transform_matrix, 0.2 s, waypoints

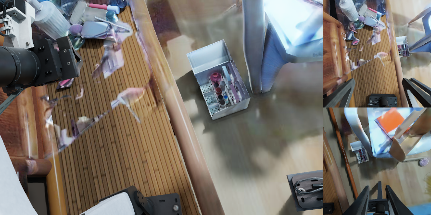R 278 -251 641, 40 -1 -92, -10 -99 -3, 33. L 275 277 667, 47 0 -88, 2 -100 2, 92. Camera -5 0 1058, 36 19 -91, -12 -96 -25
right matrix: 0.912 -0.097 0.398 0.278 -0.101 -0.995 -0.010 -0.251 0.397 -0.031 -0.917 0.641; gripper: 0.033
left matrix: 0.883 0.023 0.469 0.275 0.029 -1.000 -0.005 0.277 0.469 0.018 -0.883 0.667; gripper: 0.092

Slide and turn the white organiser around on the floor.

right matrix: 0.835 -0.425 0.350 0.274 -0.417 -0.903 -0.101 -0.225 0.359 -0.062 -0.931 0.612; gripper: 0.032
